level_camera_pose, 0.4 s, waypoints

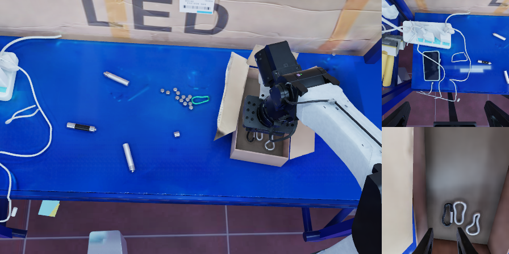R 206 783 328, -8 99 14, 99 10 -10, 31. L -361 558 264, -2 90 44, 100 0 3, 95. Camera 853, 7 92 38, 100 -8 0
R551696332492599514599510490031 L410639316498590544600500503095

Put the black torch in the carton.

R540681332483597519598513517032
